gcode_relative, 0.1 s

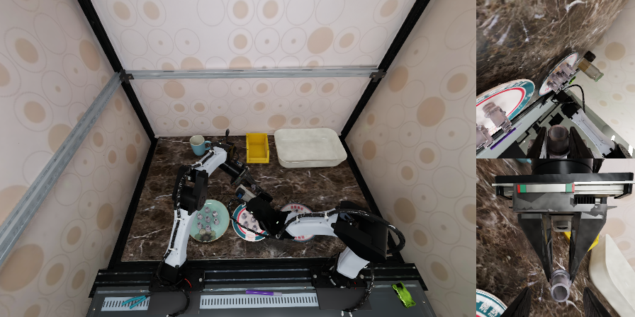R 316 -1 122, 92 16 -35, 37 -60 70, 48. L 354 1 110, -38 -78 -50, 34 -61 71, 21. Camera -107 76 877, 62 -1 -78, -2 -100 0

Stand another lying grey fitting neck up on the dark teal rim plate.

T1 G91 G1 X0.2 Y-0.4 Z-0.3 A0.1 B-0.2 C-0.2 S47.5
T2 G91 G1 X0.0 Y0.0 Z0.0 A-0.1 B-0.1 C0.0 S15.2
